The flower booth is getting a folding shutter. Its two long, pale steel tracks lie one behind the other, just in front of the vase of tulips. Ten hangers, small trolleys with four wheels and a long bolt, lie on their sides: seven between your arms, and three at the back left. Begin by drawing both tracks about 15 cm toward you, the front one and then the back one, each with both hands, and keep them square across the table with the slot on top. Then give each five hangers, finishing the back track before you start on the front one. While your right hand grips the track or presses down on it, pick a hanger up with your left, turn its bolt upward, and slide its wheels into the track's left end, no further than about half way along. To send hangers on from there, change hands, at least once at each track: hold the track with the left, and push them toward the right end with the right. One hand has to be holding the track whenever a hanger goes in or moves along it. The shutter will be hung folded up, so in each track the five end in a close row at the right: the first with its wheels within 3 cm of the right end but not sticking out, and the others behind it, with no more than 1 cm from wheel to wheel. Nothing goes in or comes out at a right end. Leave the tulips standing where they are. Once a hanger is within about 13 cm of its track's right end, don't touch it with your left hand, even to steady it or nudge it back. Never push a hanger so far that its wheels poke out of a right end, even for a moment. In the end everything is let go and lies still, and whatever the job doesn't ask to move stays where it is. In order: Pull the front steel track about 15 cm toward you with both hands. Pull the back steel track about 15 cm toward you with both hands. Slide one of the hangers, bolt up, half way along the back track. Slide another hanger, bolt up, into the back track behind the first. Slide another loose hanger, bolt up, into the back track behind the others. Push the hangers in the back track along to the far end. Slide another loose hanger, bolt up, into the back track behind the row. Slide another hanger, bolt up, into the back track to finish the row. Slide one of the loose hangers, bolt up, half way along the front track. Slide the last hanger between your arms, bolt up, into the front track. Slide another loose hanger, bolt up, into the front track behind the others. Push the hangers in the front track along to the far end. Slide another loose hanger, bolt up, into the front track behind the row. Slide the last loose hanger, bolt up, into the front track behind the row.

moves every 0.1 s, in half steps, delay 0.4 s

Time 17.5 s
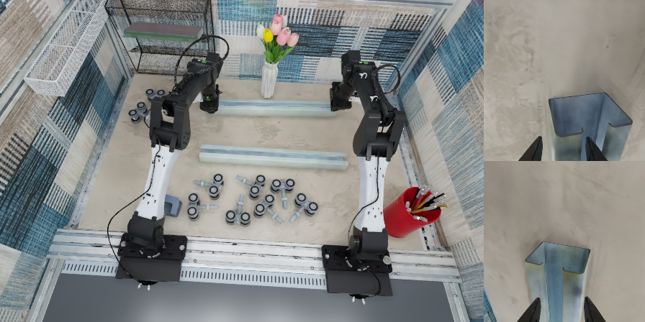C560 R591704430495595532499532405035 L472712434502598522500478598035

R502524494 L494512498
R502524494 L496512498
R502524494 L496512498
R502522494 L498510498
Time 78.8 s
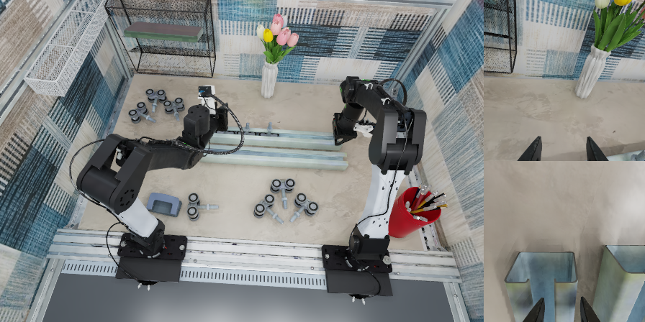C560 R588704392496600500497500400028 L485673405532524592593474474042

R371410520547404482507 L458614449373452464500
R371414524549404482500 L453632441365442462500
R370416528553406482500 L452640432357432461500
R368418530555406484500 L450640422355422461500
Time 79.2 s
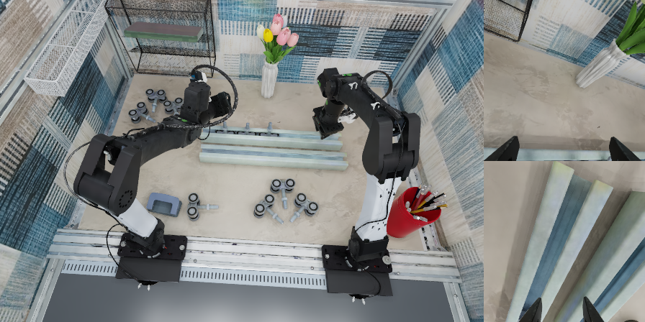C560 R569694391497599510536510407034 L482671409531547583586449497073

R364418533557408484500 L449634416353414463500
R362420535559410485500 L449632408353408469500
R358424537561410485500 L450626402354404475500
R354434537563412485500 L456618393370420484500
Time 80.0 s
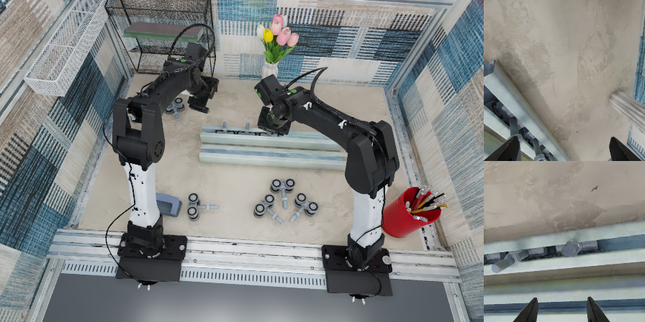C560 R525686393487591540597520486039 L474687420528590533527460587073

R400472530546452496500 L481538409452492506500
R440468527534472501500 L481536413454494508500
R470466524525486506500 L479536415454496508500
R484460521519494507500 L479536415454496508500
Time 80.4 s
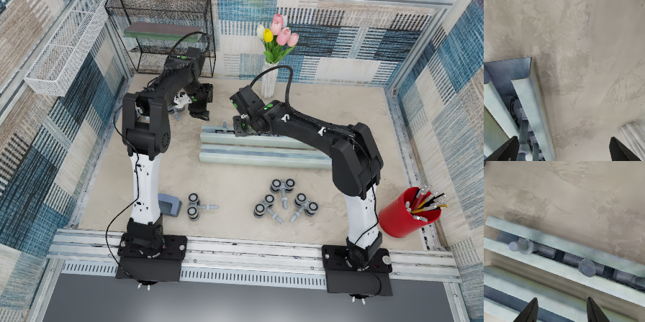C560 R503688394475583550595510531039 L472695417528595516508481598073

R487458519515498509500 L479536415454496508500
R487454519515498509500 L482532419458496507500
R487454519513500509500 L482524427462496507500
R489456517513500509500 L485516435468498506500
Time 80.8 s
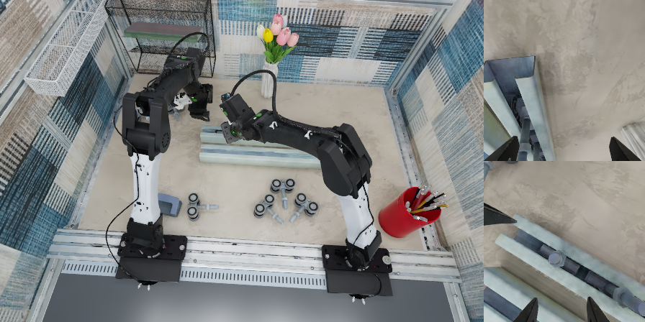C560 R495692395470579553589502546039 L472696416528595515507483598074

R489456517513500509500 L487514443472500506500
R489458515511500509500 L490512453478500504500
R491462513509500507500 L493508462482500503500
R495466508506500506500 L494504472488500503500
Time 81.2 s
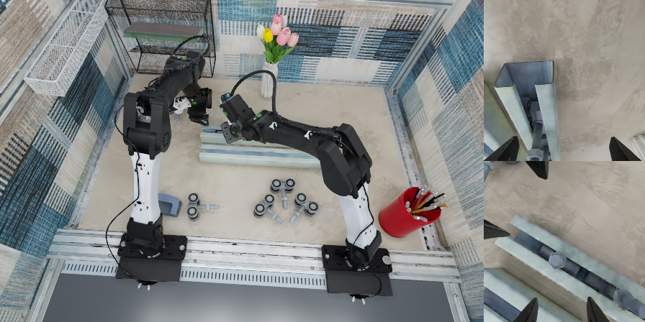C560 R495691396470579554588502547039 L471698413527596507506491599074

R496468506506500506500 L497500482492500503500
R496474506504500504500 L497500492
R498478502
R500480502
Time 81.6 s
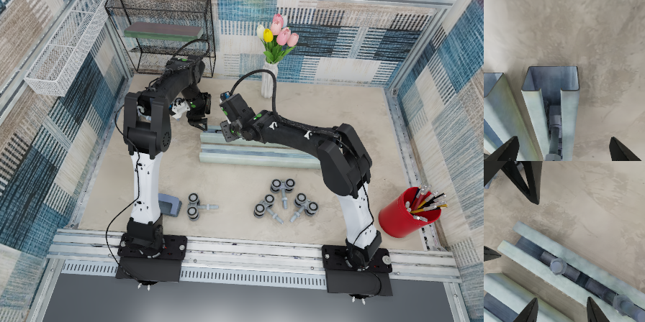C560 R494690397469577556588502547039 L470700408525597499505499600074

R502486500
R504492498
R504498498 L500498504
R504502498 L500498504
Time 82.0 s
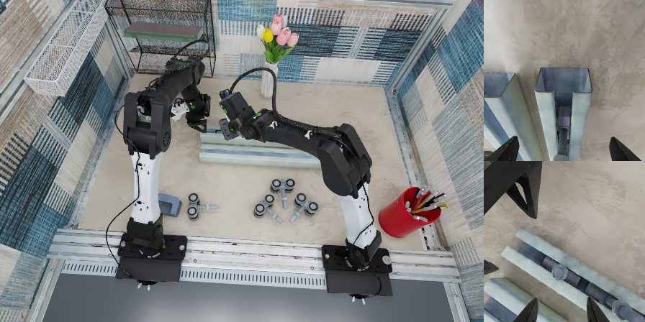C560 R493688398468575557588502547039 L469700406525597496505502600074

R504506498
R504506498 L500498504
R502506498 L502498504
R502504500
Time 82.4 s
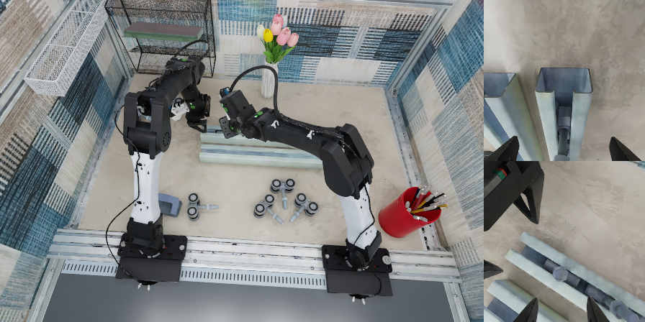C560 R493686398467574558588503547039 L469700406525597496505503600074

R502504500 L502498504
L502498504
L502498504
hold
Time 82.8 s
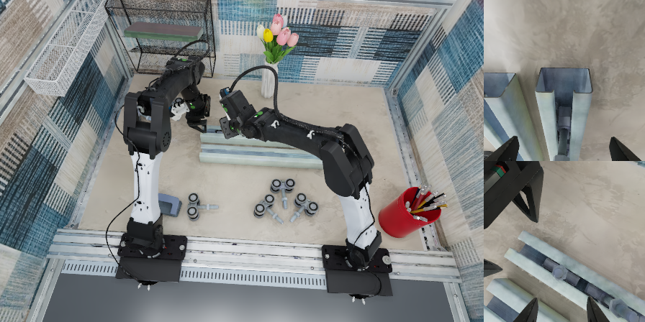C560 R494686398467575558588503547039 L469700406525597496505503600074

R495512508 L498502502
R489520515500500502500 L496508500504500498500
R482532523 L494520500
R474552530 L492530499
R473568534 L492534503
R478576532 L494538506506500500500
R486564525 L496548506506500500500
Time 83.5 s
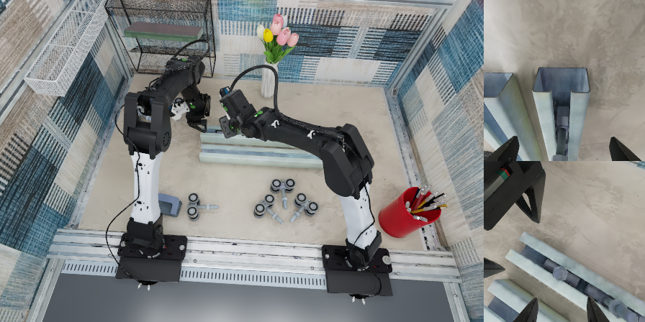C560 R493685398466574558588503547039 L469701406525597497505502600074

R485546519 L498556504
R485532513 L496550502
R487530509 L496542498500500500500
R489534507 L496528498
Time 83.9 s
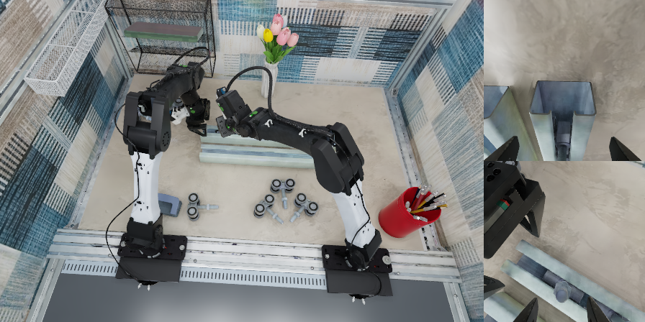C560 R490690402467574558588502547039 L469706406525597497505502600074

R490538505 L496516498
R490538503 L496512496
R490538503 L496510494
R494534502 L496510494
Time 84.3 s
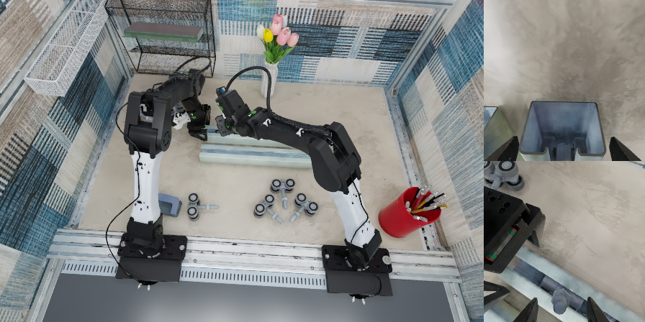C560 R490691403467574559588503547039 L469712406525597497505501600074

R496520502 L495510492
R498504502 L496508494
R498496502 L498504496
R498494502
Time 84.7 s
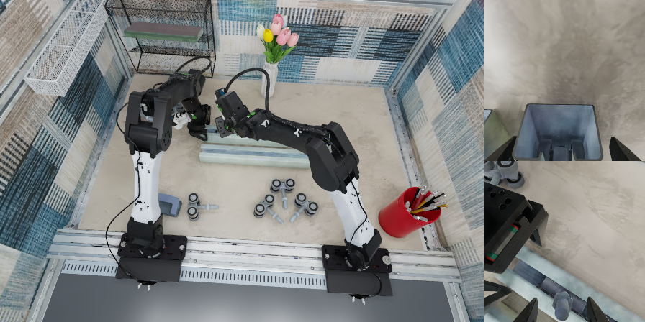C560 R489694404467574558588503547039 L469713406525597498505501600074

R500496500
hold
R502500500500500498461 L500498500500502500472
R502500500500500498461 L500498500500502500472
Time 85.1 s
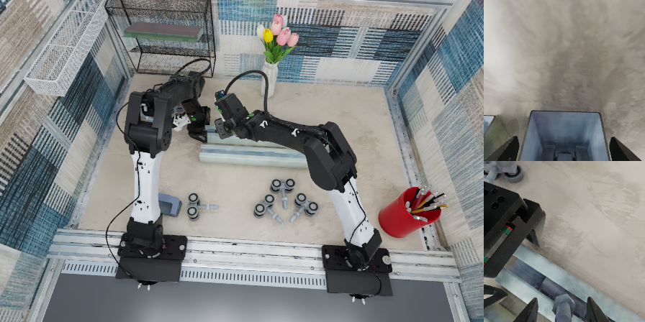C560 R489696404466575557588503547039 L468714405525597497504502600074

R502500498500500498483 L500498500500500500484
R500500498500500500490 L500498500500500500491
R500500498500500500490 L500498500500500500491
R500500498500500500490 L500498500500500500491
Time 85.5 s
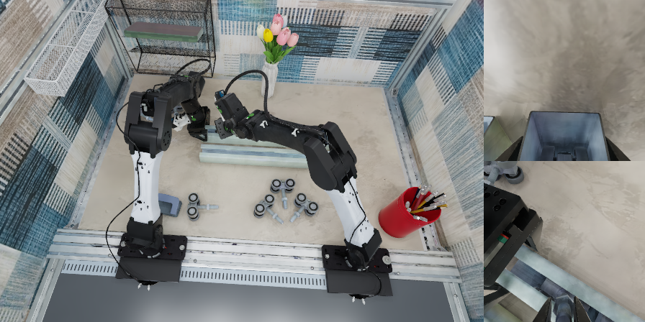C560 R489696404466574558588503547014 L468715405525597497504502600058

R514494505502504494490 L500502500
R531488514505506490490 L500506502
R552482518507508485490 L500508500
R574476522509510483490 L500510500
R600476520509512485490 L500510500
R624476514509510487490 L500510500
R642476515509512487490 L500510500
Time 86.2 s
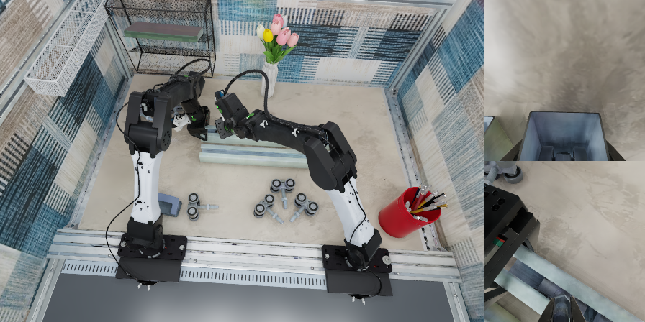C560 R489696404467575558588502548011 L468715405525597497504502600056

R647476513509510487490 L500510500
R641476513509510489490 L500510500
R635476511509508489490 L500510498
R631476512509508489490 L500510498
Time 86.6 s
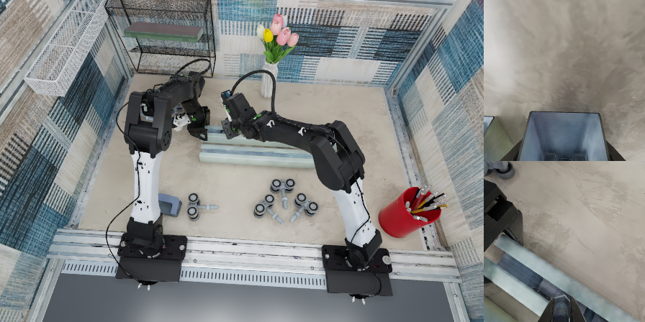C560 R496695404467575558588501548011 L468715405525597497504502600056

R629476510511506491490 L500510498
R631476510511506491490 L500508498
R629478510511506491490 L500508498
R619480507509506489490 L500508498
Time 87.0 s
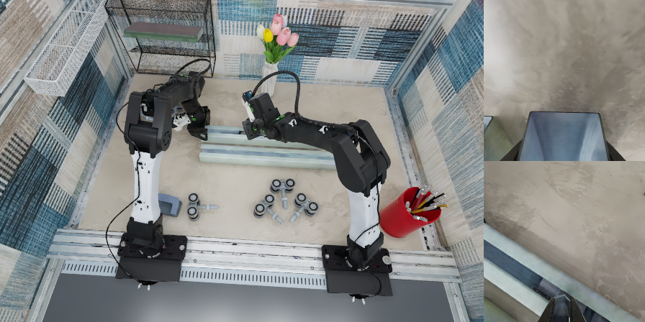C560 R513695404468576557588501547011 L468715406525597498504501600056

R609484504509506489490 L500510498
R596490500507506489490 L500508496
R588496497505506490490 L500508496
R572500494503506490490 L500508496
